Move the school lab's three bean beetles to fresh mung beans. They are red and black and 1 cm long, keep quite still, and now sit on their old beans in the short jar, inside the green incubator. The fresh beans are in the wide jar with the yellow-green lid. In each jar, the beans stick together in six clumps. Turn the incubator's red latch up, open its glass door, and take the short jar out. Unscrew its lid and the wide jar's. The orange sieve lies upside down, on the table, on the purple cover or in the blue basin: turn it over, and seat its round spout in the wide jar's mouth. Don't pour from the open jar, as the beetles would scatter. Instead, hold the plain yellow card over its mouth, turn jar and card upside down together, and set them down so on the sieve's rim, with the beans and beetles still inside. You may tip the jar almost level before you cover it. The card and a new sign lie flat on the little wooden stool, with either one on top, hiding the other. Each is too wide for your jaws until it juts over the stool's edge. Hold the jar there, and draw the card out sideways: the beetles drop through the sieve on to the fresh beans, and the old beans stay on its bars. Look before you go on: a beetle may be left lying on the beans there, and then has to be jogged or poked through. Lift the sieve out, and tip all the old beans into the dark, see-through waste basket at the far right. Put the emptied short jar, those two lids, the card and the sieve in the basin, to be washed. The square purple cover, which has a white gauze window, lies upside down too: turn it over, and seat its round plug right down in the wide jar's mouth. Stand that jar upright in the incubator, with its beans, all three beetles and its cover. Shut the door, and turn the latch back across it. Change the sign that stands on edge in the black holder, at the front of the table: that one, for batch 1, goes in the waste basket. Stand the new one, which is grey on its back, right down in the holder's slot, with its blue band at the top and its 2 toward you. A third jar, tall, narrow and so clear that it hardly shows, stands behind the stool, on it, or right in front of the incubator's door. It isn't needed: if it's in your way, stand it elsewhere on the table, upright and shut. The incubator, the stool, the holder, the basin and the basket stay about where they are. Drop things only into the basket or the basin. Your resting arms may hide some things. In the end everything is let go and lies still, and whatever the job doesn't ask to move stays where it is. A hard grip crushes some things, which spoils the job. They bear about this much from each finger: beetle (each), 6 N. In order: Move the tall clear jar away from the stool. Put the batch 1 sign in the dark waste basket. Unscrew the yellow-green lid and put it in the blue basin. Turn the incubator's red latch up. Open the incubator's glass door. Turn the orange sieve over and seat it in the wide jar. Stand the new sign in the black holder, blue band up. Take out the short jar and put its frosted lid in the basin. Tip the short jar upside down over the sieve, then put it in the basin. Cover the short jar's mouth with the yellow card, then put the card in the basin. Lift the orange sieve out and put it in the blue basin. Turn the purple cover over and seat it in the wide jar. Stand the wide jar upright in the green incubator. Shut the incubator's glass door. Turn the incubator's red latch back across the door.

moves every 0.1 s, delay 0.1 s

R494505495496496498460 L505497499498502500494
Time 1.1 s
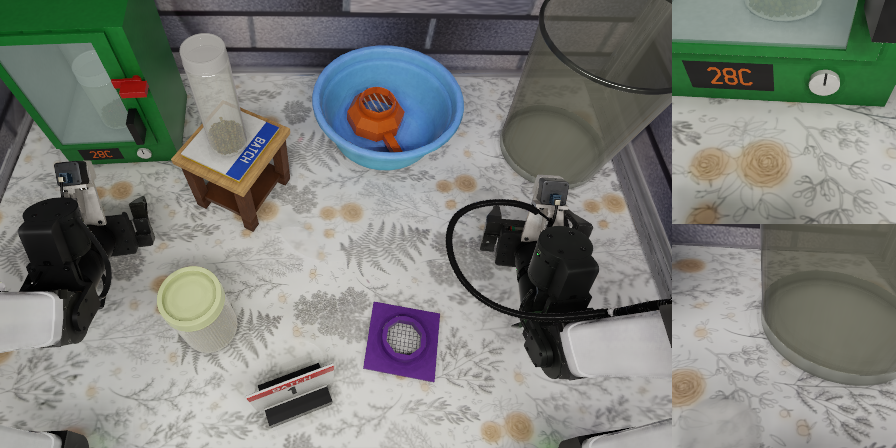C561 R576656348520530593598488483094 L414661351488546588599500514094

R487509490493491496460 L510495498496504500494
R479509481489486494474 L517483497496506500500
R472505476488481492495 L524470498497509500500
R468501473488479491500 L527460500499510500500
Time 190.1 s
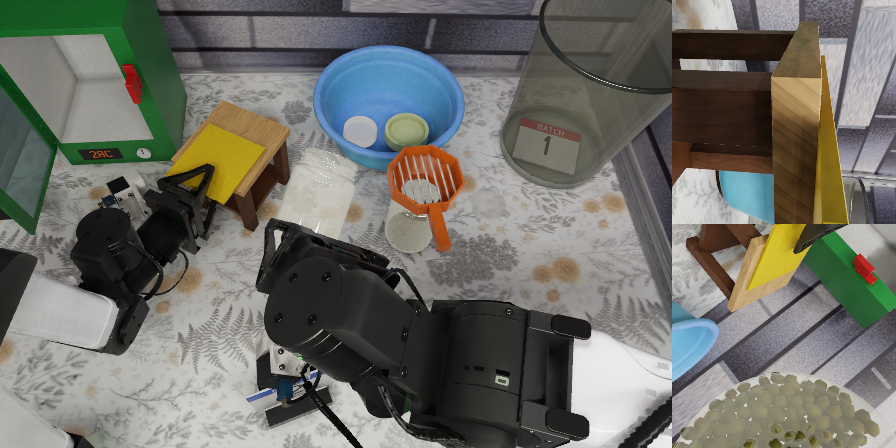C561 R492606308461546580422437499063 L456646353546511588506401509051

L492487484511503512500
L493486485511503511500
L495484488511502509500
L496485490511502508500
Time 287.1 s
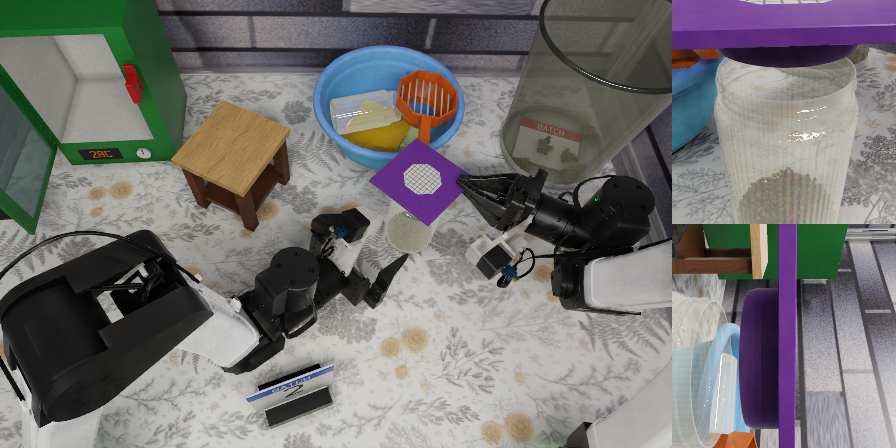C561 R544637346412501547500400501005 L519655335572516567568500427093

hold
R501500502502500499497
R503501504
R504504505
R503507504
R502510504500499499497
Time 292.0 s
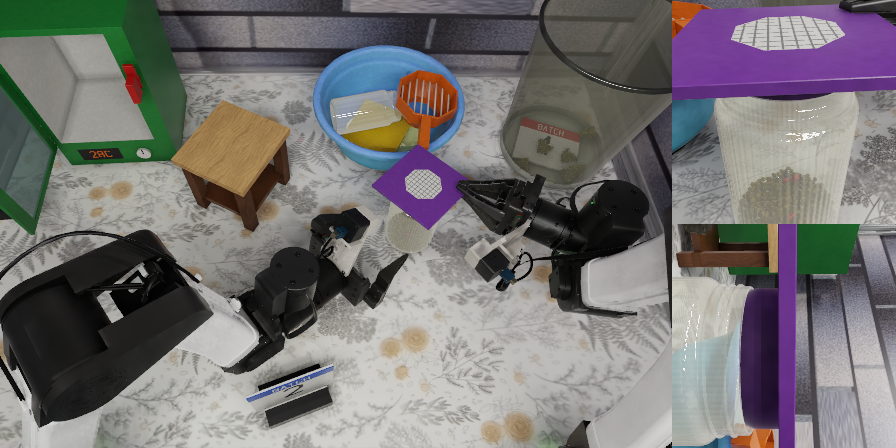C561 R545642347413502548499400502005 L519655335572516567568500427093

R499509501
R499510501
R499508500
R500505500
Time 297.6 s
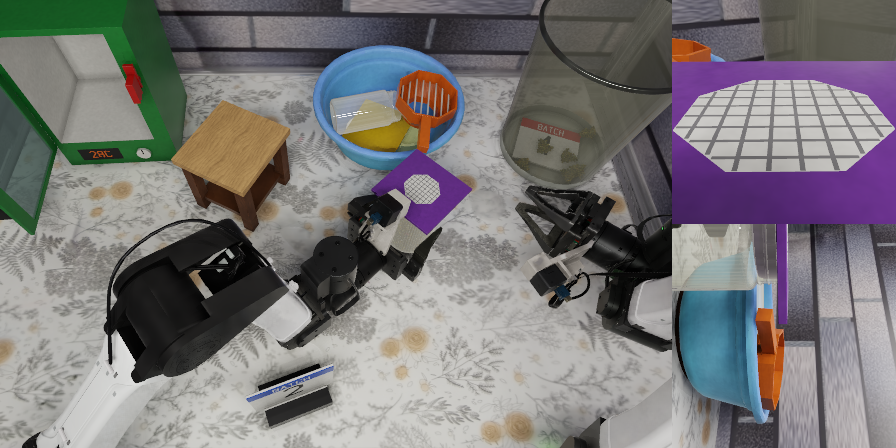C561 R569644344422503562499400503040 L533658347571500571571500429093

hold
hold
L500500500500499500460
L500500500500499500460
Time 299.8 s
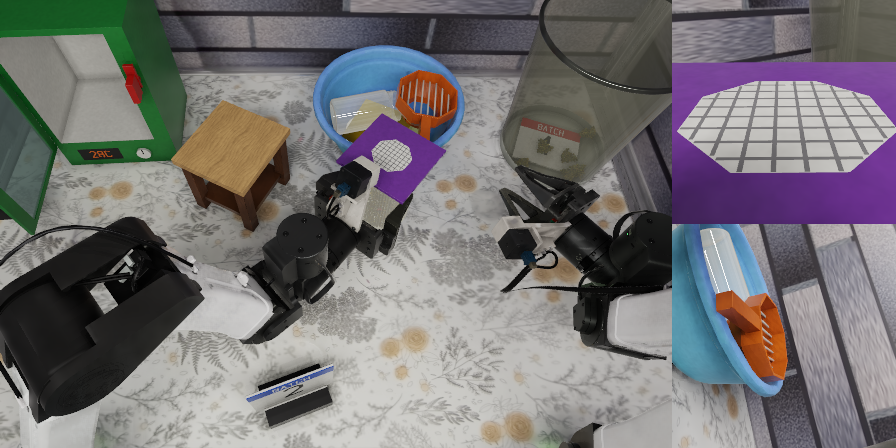C561 R563640349443504582526406523040 L519638348562500579579500438079

R498509505485516511500 L469458498502495498490
R499512505483517512500 L468459498501495498490
R499513503484515511500 L470464497500495499490
R500511504485516511500 L467462497501495498490
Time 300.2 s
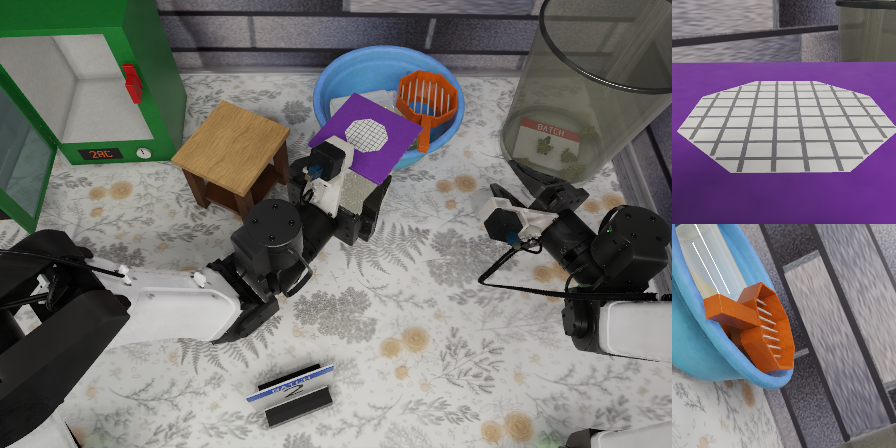C561 R560638351452508587538412529040 L510629348557500582582500443079

R500511506484517511500 L465462496502494498490
R499509506486516510500 L467469496501495498490
R499505507487516510500 L463472497501494498490
R500502508488517510500 L459476497502493498490
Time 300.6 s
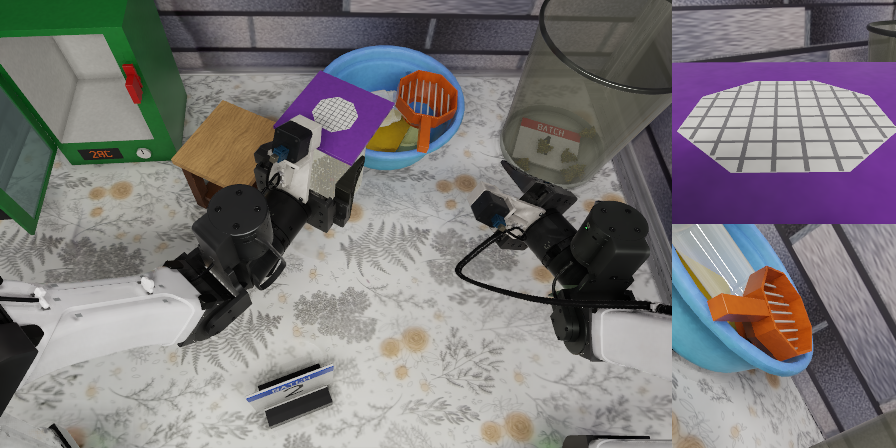C561 R558640351461516591548420535040 L501621348552499586586500448079

R499501507489515509500 L461481496501494498490
R498500506489516510500 L459482496502494498490
R498500506488517511500 L458482496502494498490
R498500506490515510500 L463483495502496498490
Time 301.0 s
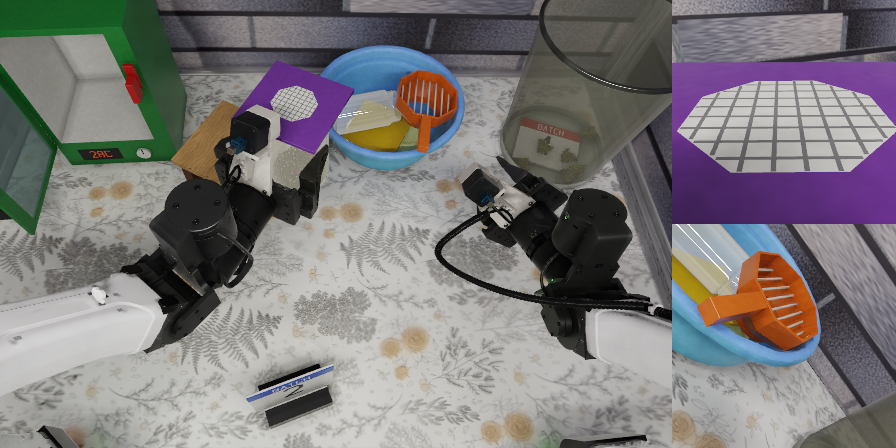C561 R556640353472524593560429537040 L487617349544500590590500456079

R498499506490515510500 L462483495502496498490
R498499505489516510500 L462483494503496498490
R497498504490514509500 L467485493502497498490
R496498504490515509500 L465487494503497498490
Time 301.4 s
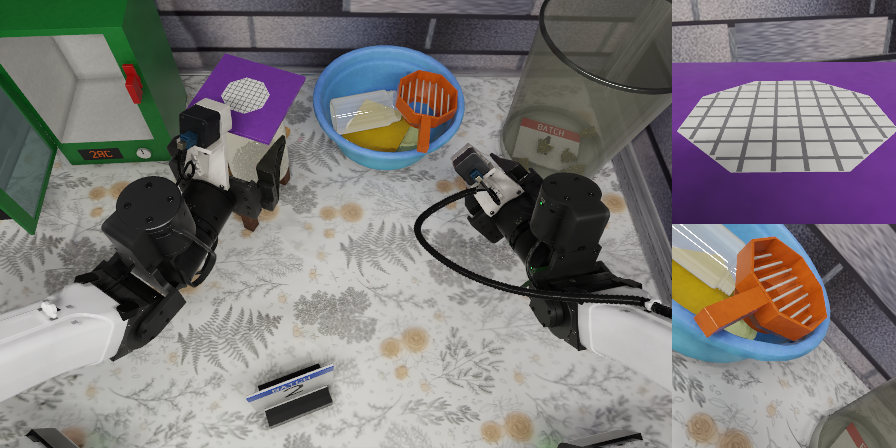C561 R553639354480532593571439536040 L474615349535500594594500465079

R497501504489516509500 L464488495503497498490
R496503504490515509500 L466491495503497498490
R496503504490515509500 L465492495503496498490
R496505504488516509500 L465491495504496498490
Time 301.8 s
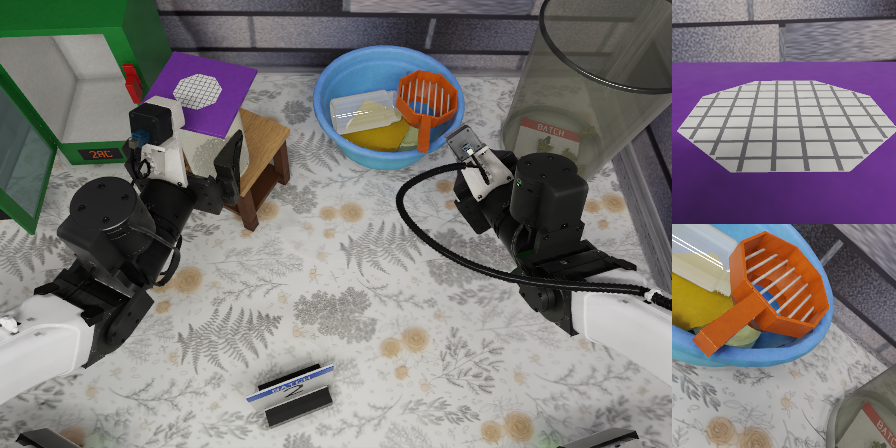C561 R551637355488539591579449532040 L461614350527500596596500473079

R495507504489514508500 L468491495504497498490
R494507504488514508500 L465488495505497498490
R495508503487515508500 L465486495507497498490
R495508503488514508500 L469485495508498498490
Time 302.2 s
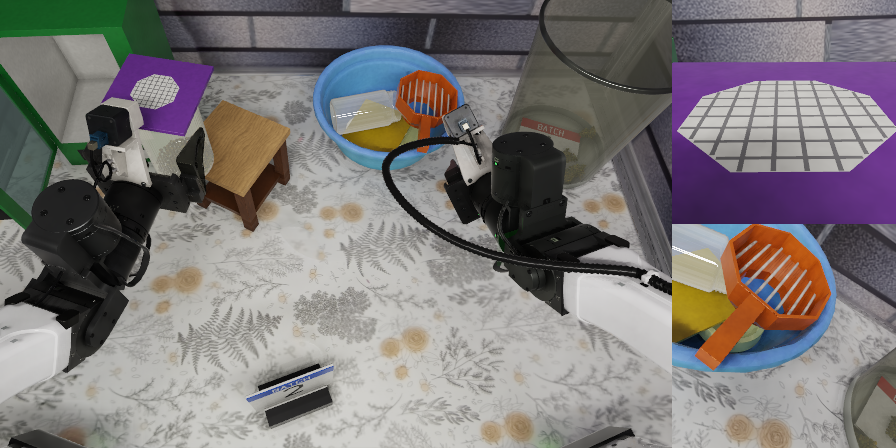C561 R548636356495548588587459527040 L448615351518500598598500482079

R494506503489515508500 L470491496508498498490
R494508502488515508500 L471494497508498499490
R493508502489514507500 L475495498508499499490
R493507503489514508500 L474500499508498499490
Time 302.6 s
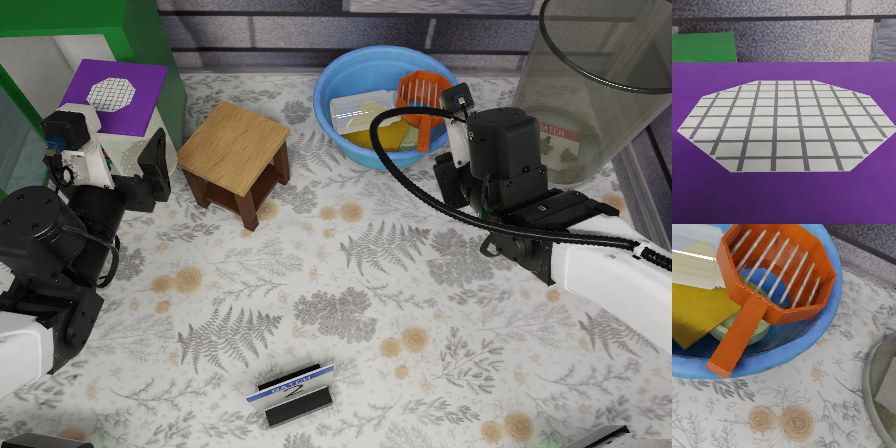C561 R545635358501556583593470520040 L435618352510499599599500490079

R493507502488515508500 L474504499508499500490
R493507502489513507500 L476502498508499500490
R492508503489513507500 L475501499509498500490
R493511503488514507500 L475499499510499500490
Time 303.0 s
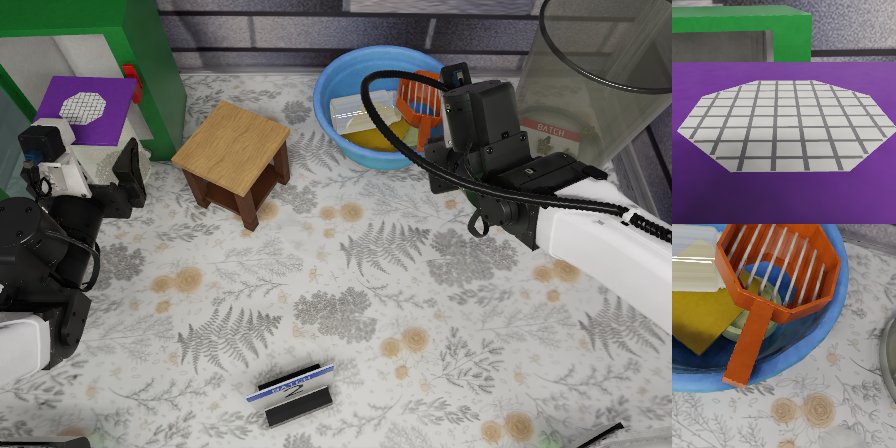C561 R543634359504564576597480511040 L424625353503500600600500497079

R493511504488513506500 L476499499510499501490
R491513505488513507500 L474500502509498501490
R490516505487513508500 L476497505509498501490
R489516504488512508500 L480493506509499501490
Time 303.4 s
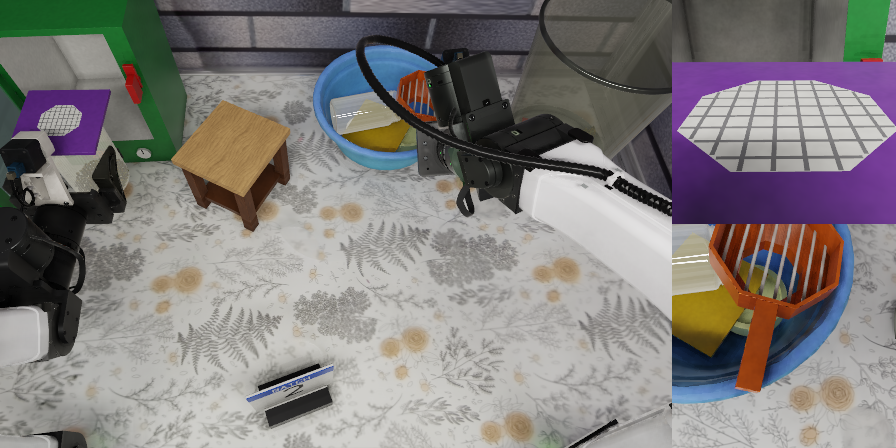C561 R540634361507572569599489501040 L413632354496500600600500504079

R489517505488511507500 L485491511509500501490
R491516505489510506500 L491485516510501501490
R492515506490509506500 L495483518509502501490
R494514505492507504500 L497483514508502501490
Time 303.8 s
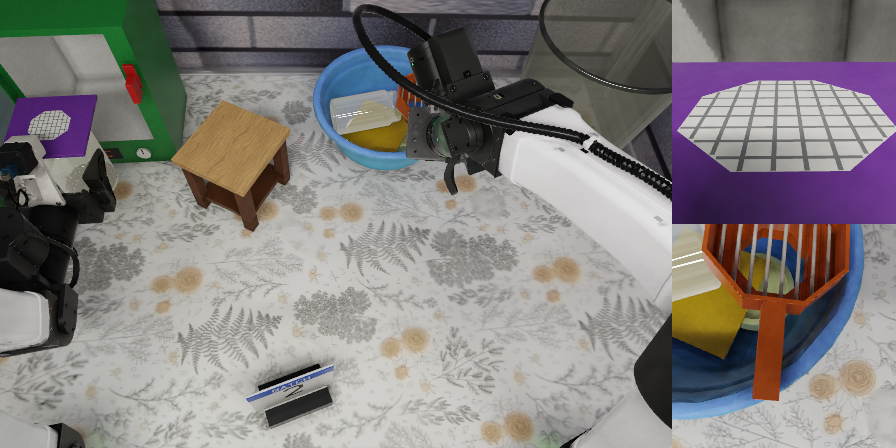C561 R538635364508579561599497490040 L407638358492501600600500508079

R496512503494505503500 L499485510506502501490
R496509502496503501500 L501489507505502501490
R496507504 L502492506503502500490
R497505505 L502494506503502500490
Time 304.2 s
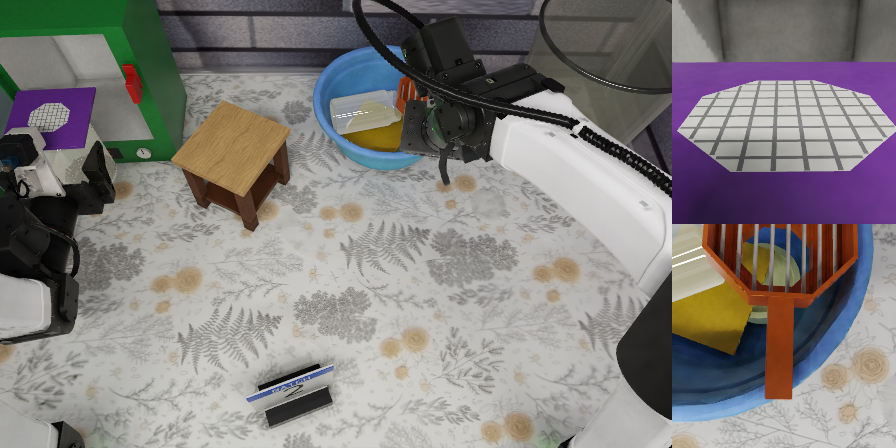C561 R537636364508582557599500486040 L406638361492500600600500508079

R497506506499501500500 L502494506502502500490
R497506506 L502496507
R498507506 L503496506501502500490
R498507506 L503494505
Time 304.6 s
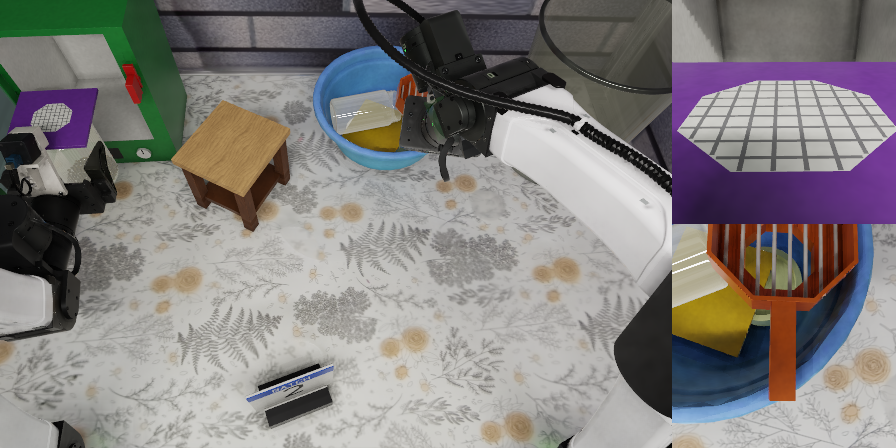C561 R536635365507582557599501485040 L406640362492502600600500508079

R498508505 L503492503502502500490
R499510505 L503490502503502500490
R499510505 L503489502504502500490
R499508504 L504489502504502500490
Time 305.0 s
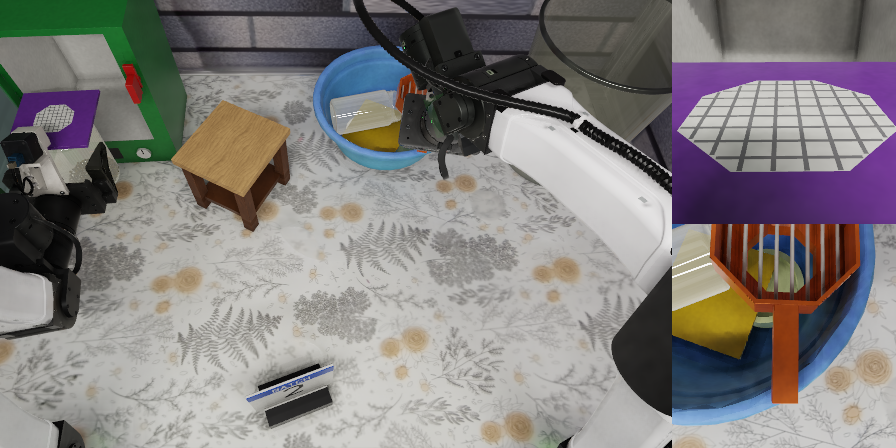C561 R536635366507582557599501485040 L405641363492503600600500508079

R499504503 L503489502504502500490
R500499502 L503489502504502500490
R500497502 L503490501503502500490
R500498501 L503492501503502500490
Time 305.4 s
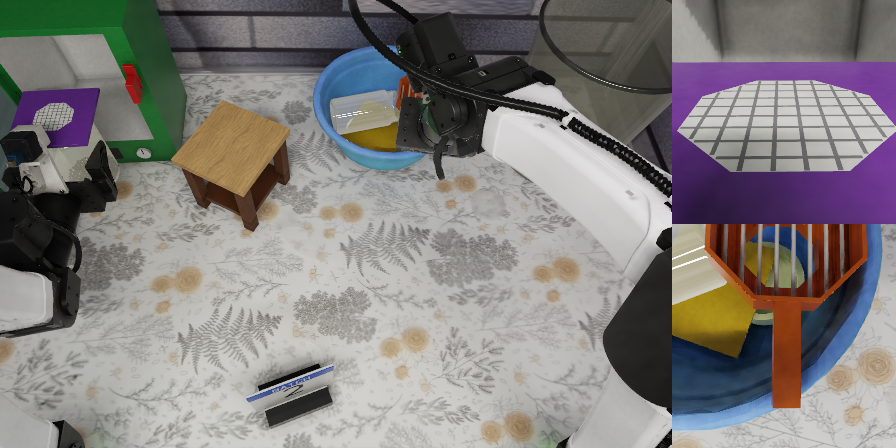C561 R536637366508583556599500485040 L406640363492503600600500508079

R500498501 L502493500
L501493500
L500495500
L500496500
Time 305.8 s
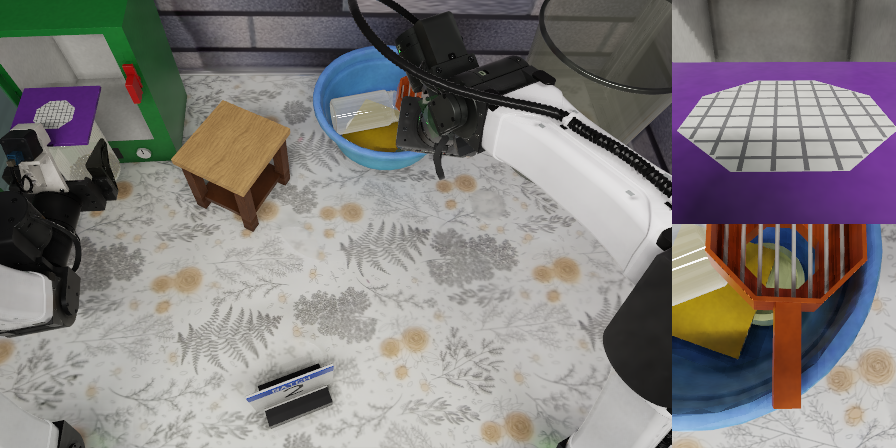C561 R536637366508583556599501485040 L406639363494501600600500506079

L500497500
L500498500
hold
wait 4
R501502501499498500460 L499501505499499500490
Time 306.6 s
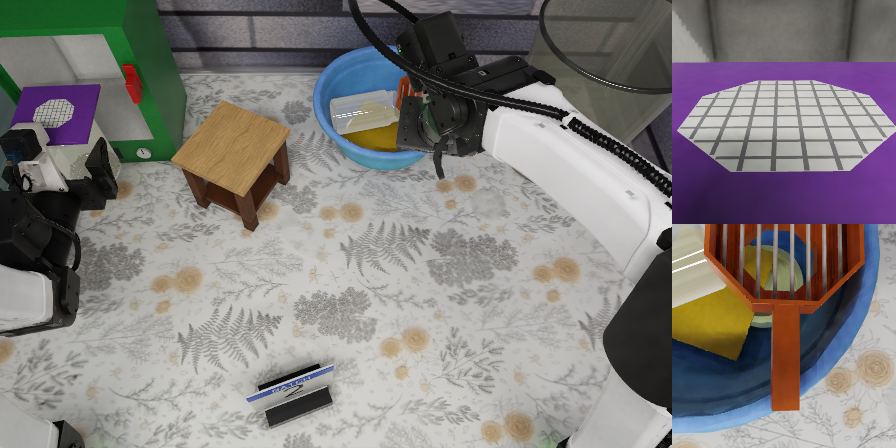C561 R536637366508582556599500485040 L406638363494500600600500506079

R503505502497497500460 L499504511
R507509507495496500482 L497506525497499500490
R510513511492496500500 L497513535495499499490
R512519513490496500500 L497523543493499499490
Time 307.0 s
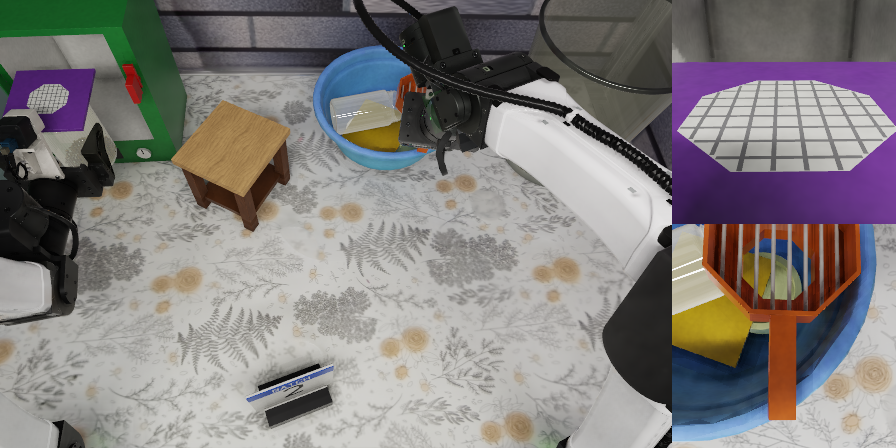C561 R537636369508582556599501485000 L406633368494495600600501506079

R512523511488495501500 L496531545490498498490
R508521504489495501500 L496533531490498498490
R506519503490495501500 L496531531490498498490
R504518504492495501500 L496529533491498499490
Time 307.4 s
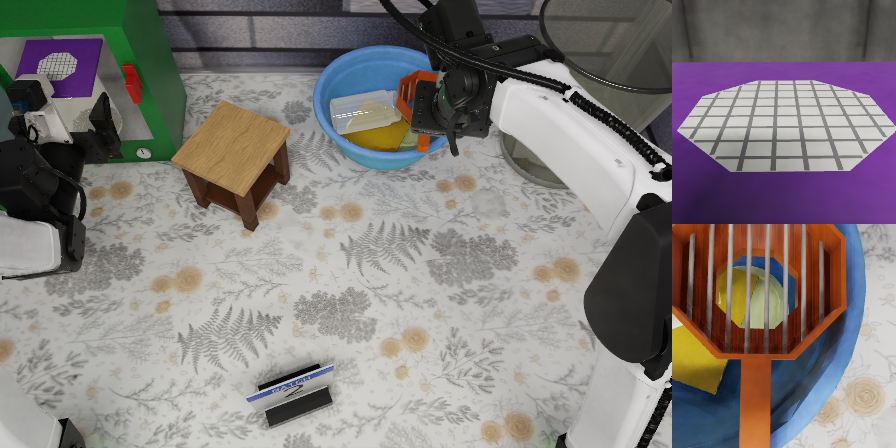C561 R541640375507585552599501485000 L405633381495495600600501505079

R502515502493496500500 L497528527492498499490
R502518503495497500500 L497530526492498499490
R500519503496497501500 L497531523492498499490
R499517503497497501500 L497530523492498499490
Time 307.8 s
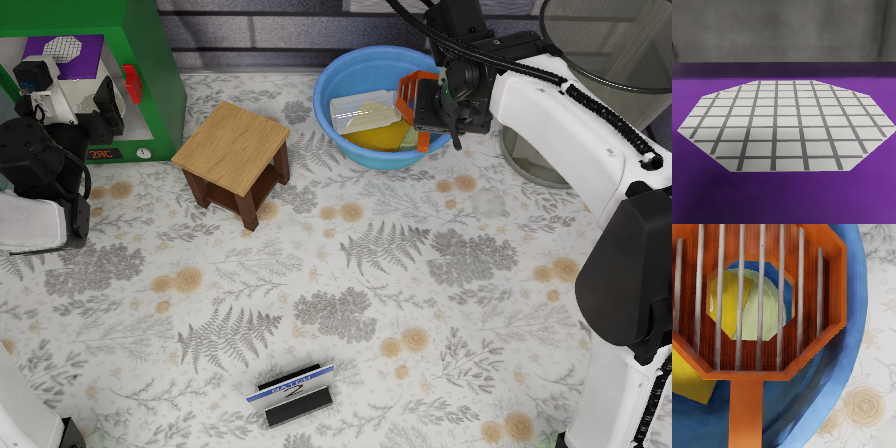C561 R542642377506586550599501486000 L405633390494495600600501506079

R500520503497497501500 L498530521492499499490
R501522501496498500500 L499530518493499499490
R501524500495498500500 L498531517493499499490
R501524498495498500500 L499531512493499499490
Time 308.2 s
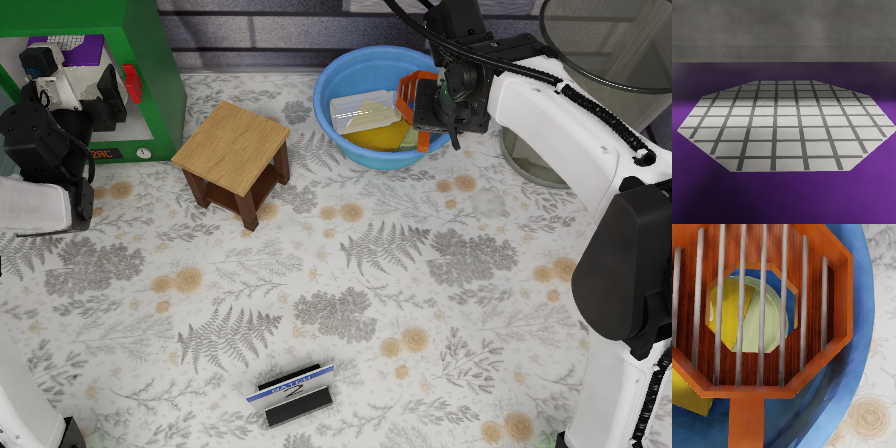C561 R542644379506586551599501487000 L404633396494494600600501506079

R501524497495498500500 L499531509493499499490
R501523497495497500500 L499529507495499499490
R502523497495497500500 L499528507496499499490
R502521497494498500500 L499530505495499499490
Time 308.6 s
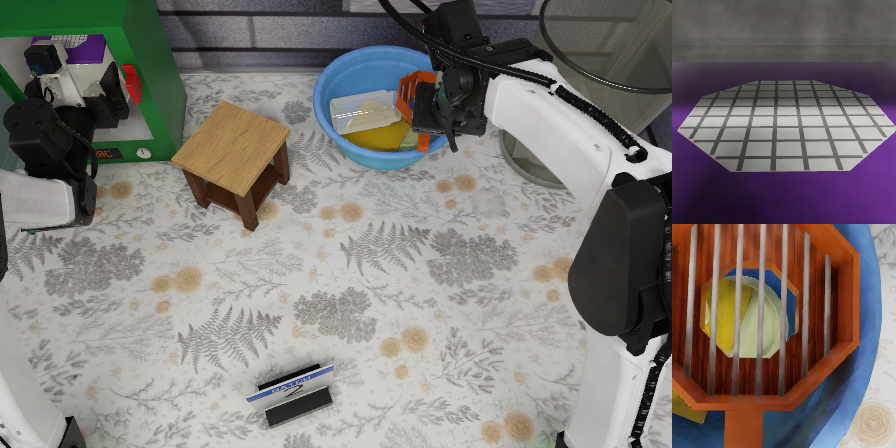C561 R543646380506586551599501487000 L404635399495495600600501506079

R501518495494499501500 L499529503495499499490
R500515495495499501500 L499526502495499500490
R500511495495499501500 L499523502496499500490
R500510495496499501500 L499522502496499500490
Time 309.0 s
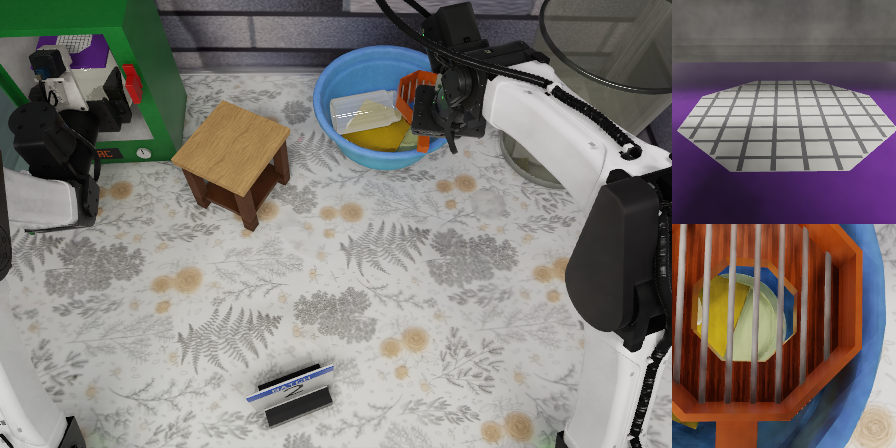C561 R543648380506587550599501487000 L404638399495496600600500506079

R500510495496499501500 L499522502496499500490
R500510495496499501500 L499521502496499500490
R500511495496499501500 L499521502496499500490
R500511495496499501500 L499521502496499500490
R500510495496499501500 L499519501496499500490
R501510495496499500500 L499512500
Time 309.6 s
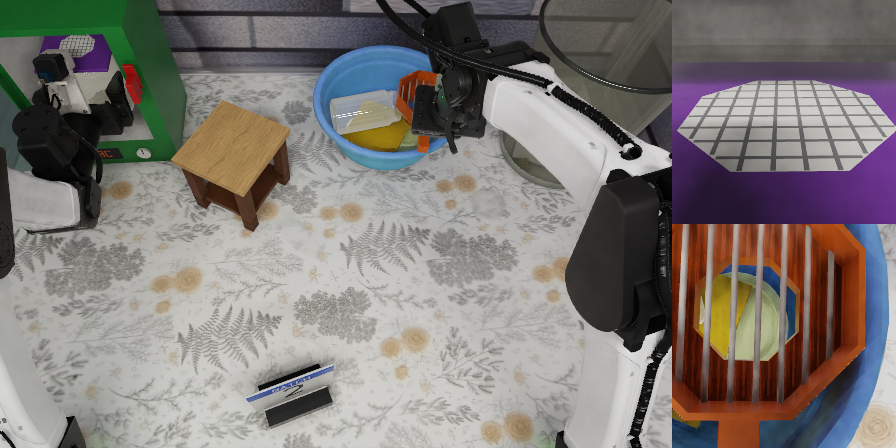C561 R543648380505587549599501487000 L404642399494498600600500506079

R501509495496499500500 L500504500
R501507495497499499500 L500503500
R501504496 L500503500
R501502497 L500503500
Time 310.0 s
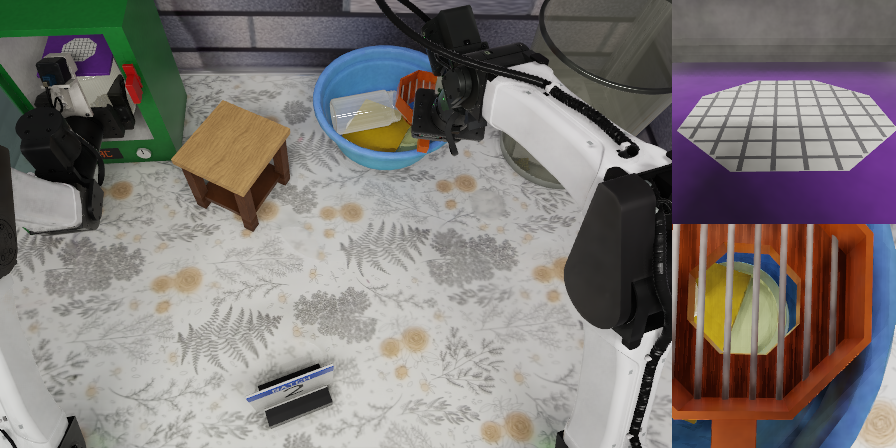C561 R543650379505588547599502487000 L403643400494499600600500506079

L500503500
L500503500
L500503500
L500503500
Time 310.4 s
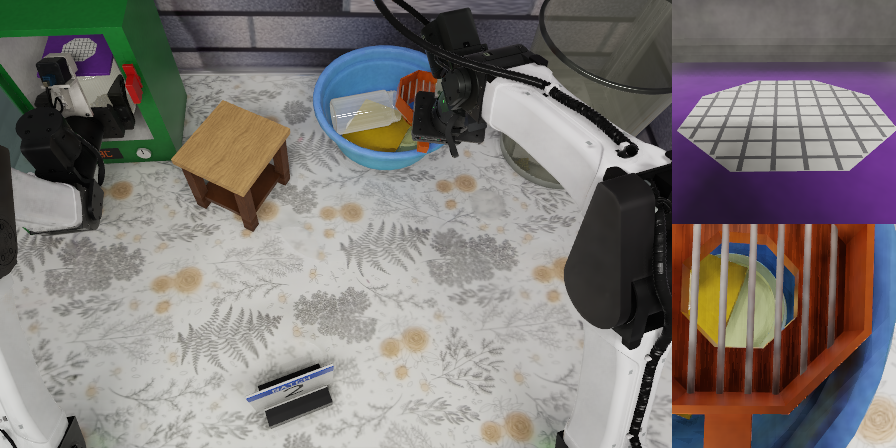C561 R543651379505589546599501488000 L403643400494499600600500506079

L500503500
L500503500
L500502500
L500503500
L500503500
L500503500
L500502500
L500502500
L500502500
R496498500 L500502500499500500514
R492498499501501500500 L500502500499500500512
R487497499 L500503500499500500510
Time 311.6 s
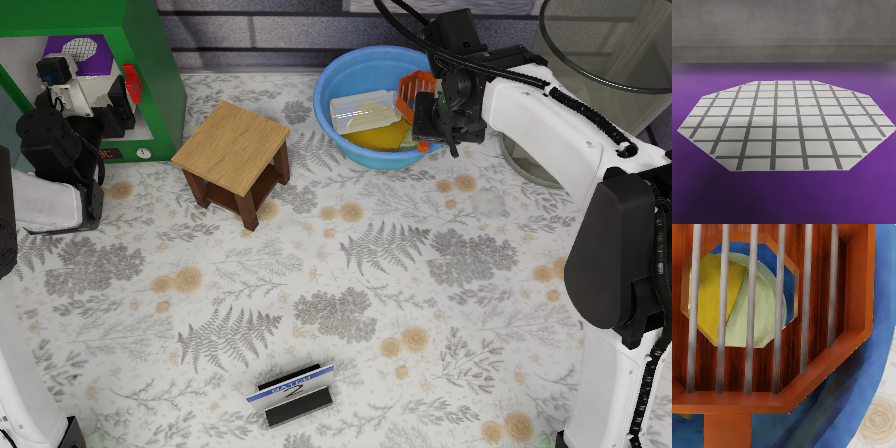C561 R543651379505589546599501488000 L403643400494499600600500506085

R484496500 L500504500
R479498501 L500502497
R477499505501500500500 L501500494
R476502510503498500500 L501496488501500499500
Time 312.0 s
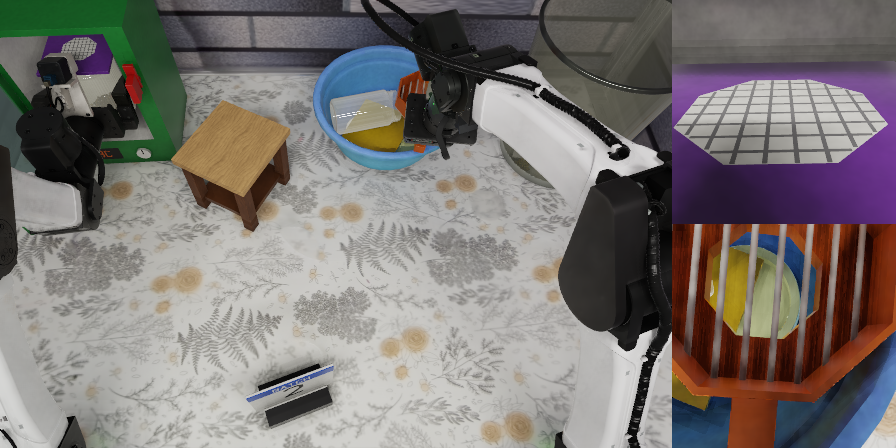C561 R539650378506588546599500488000 L403643400494499600600501506090

R475504513504496501500 L501491482502500500500
R476505514504496501500 L501489475
R477503517506496501500 L501480472505501500500
R480504516506496501500 L502472471507501500500
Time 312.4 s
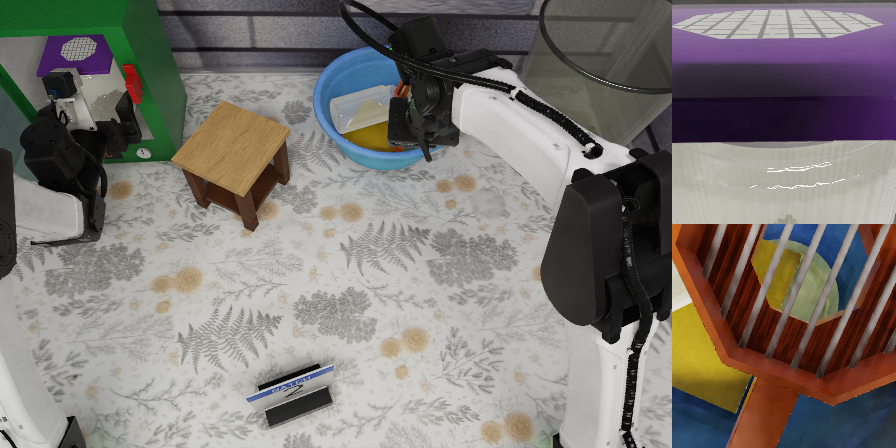C561 R534653379505589546600499491000 L404648395494505600600500506090

R484507512505496500500 L501470470508501501500
R489496508505497500500 L501473466508501501500
R492487503504498500500 L502477463507501501500
R495472498504499500500 L504478461507501501500
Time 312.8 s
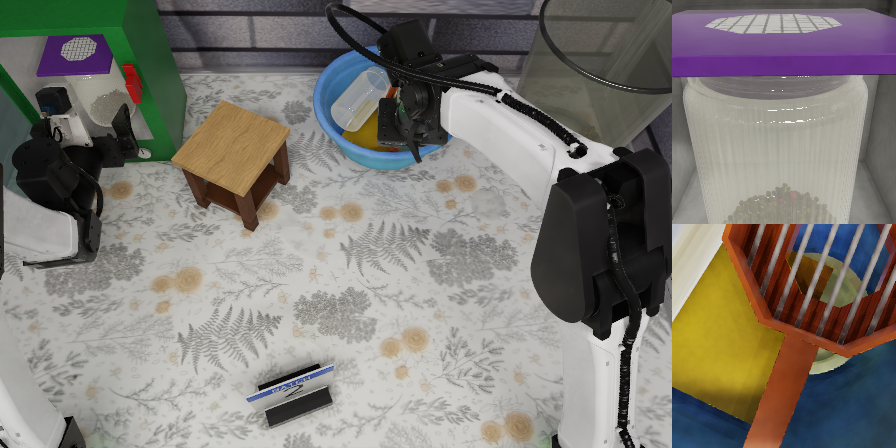C561 R530654381503587549600500495000 L405647386494504600600500506090

R495458495505499501500 L506477461507501501500
R496454495505499501500 L505475469508501501500
R497443493511497503500 L505477468508500501500
R498437490515495503500 L506479465507500500500
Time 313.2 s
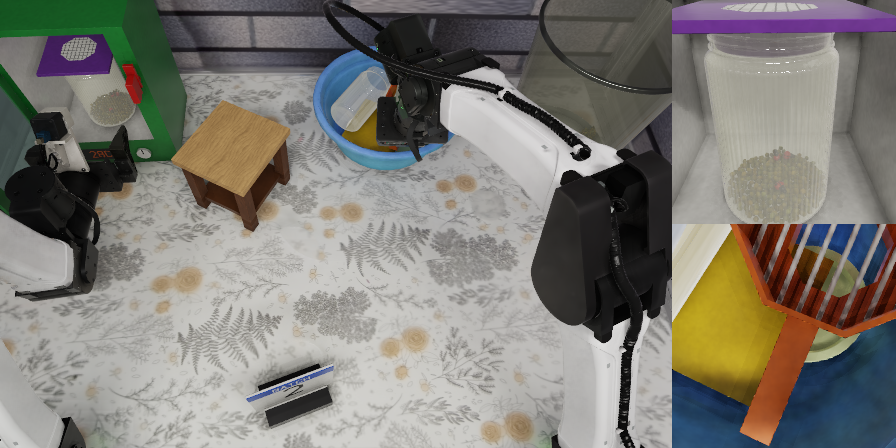C561 R530651379503588548600499496000 L407647376494504600600500506090

R502440480519491503500 L506483467505500500500
R504446475521489503500 L505481474506500500500
R502458480520490503500 L503480484506500500500
R501463486518490504500 L501483489505500500500
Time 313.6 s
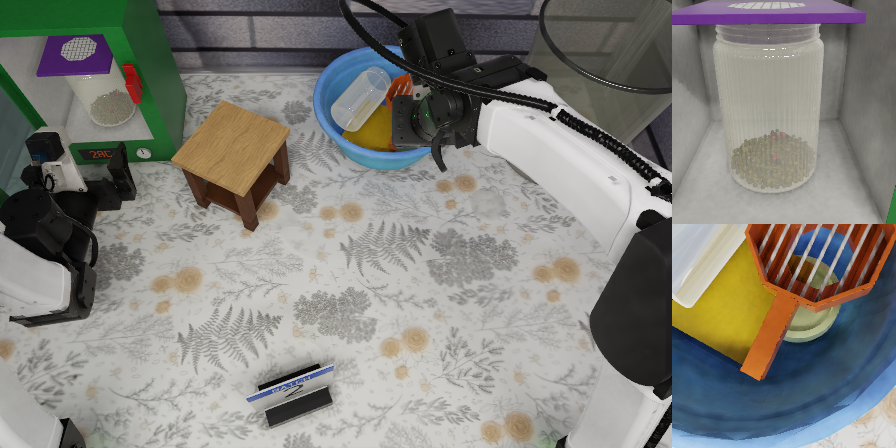C561 R533639370499582557600500503000 L408647367494504600600500506090

R499467491517491504500 L500484492505500500500
R500472490514492504500 L500484494505500500500
R499473491513493504500 L501485494505500500500
R498472494513494504500 L501486494504500500500
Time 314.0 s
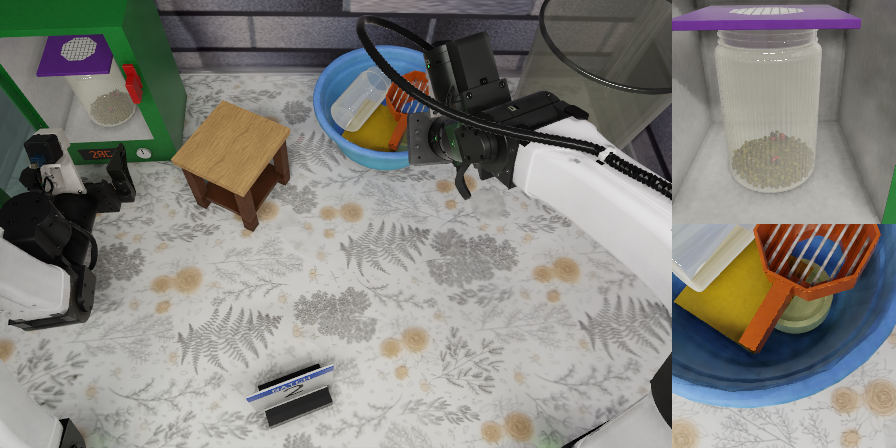C561 R535635363494576565599499510000 L408646367494503600600500506090

R495476499511495504500 L501486494504500500500
R496481500508496504500 L501489495503500500500
R496484501507497504500 L501493498
R499488498505498503500 L500499500
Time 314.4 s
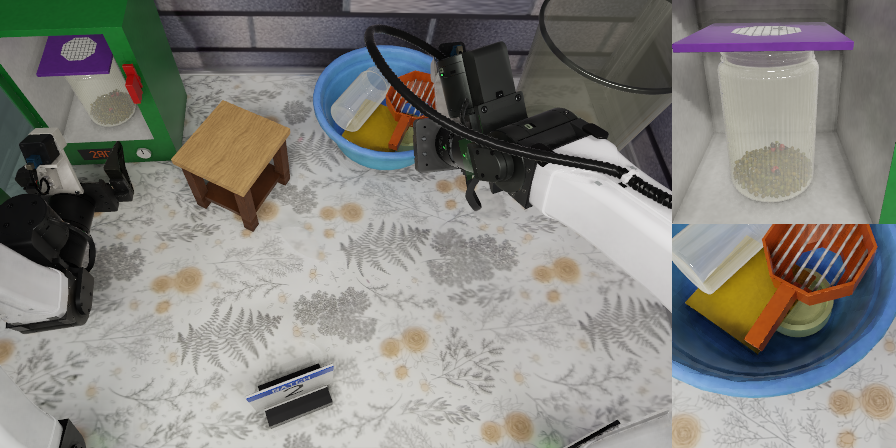C561 R536632361491573568599499514000 L408643366494500600600501506090

R500487497505498503500 L500502501
R501486497505498503500 L500503502
R501486498506499503500 L500504502
R500485500506499503500 L500504502
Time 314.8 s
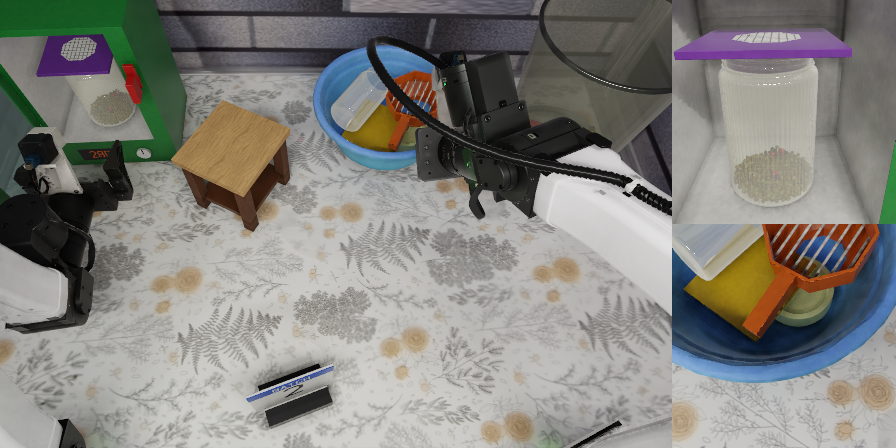C561 R537634358491574567599499515000 L409643365494499600600501506090

R498484503506499504500 L499504502
R497483505506499504500 L499505502
R497483505506499504500 L499505502
R497483504506499504500 L499505502
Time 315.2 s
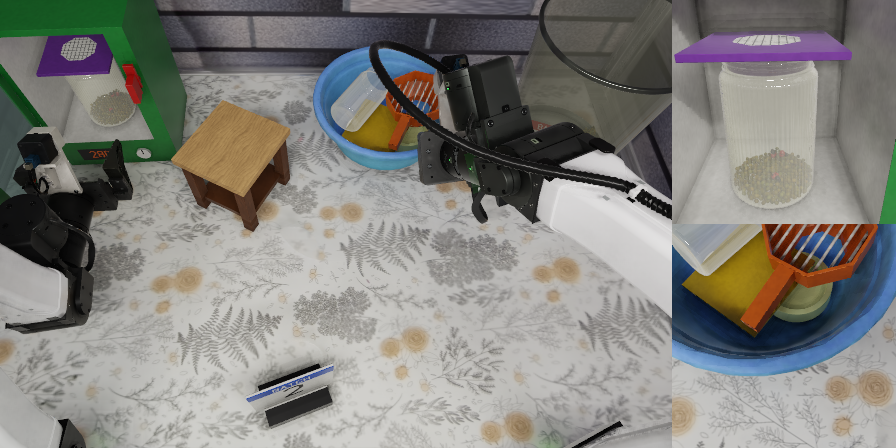C561 R537634358491573567599499515000 L409642365494499600600501506090

R498485504505499503500 L499505502
R498490503503500502500 L499505502
R499496502 L500504502
L500502502
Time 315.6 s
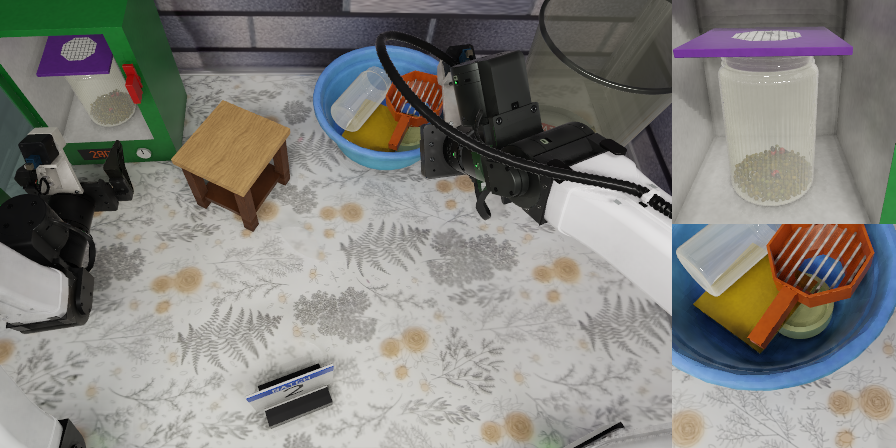C561 R537630358488570571599501516000 L408643366494499600600501506090

hold
hold
hold
hold
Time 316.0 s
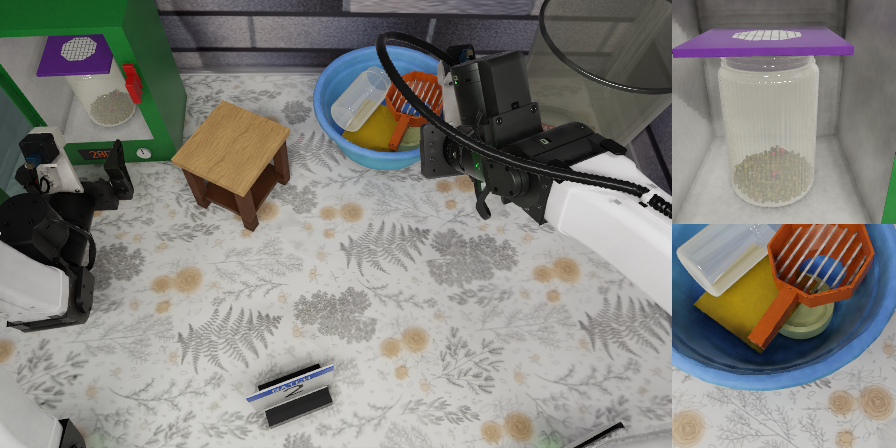C561 R537630358488570571599501516000 L408643366494499600600501506090

L498505491493499499460
L496509482486499498460
L493502470482498497460
L489491461482497497460
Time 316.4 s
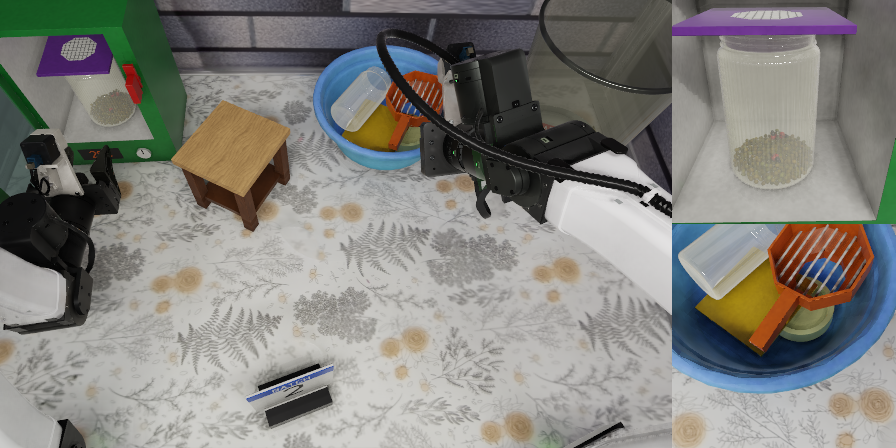C561 R536629359488569571599501516000 L408644364493506600600500507047

R500503499 L488490457481497497460
R500503499 L493504467482498497477
R500503499 L495514466478499496495
R500503499 L495519462475499496500
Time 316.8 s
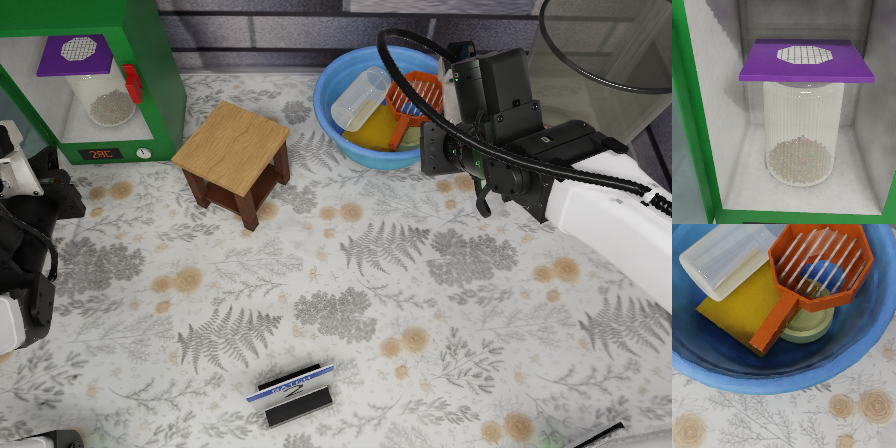C561 R536629359488569571599501516000 L404633354489513599599499511000

R500503499 L492509455475499496500
R500503499 L495502463481500497500
R500503500 L497502464480501497500
R500502500 L498507461477501496500
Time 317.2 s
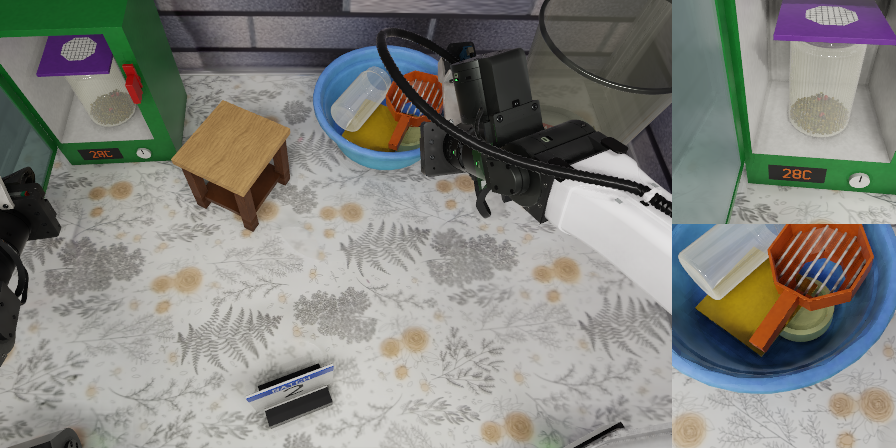C561 R536629359488570571599501515000 L400631344486529595599498515000

L497502454476501496500
L500500462482501497500
L493495468485503498500
L485494471486504498500
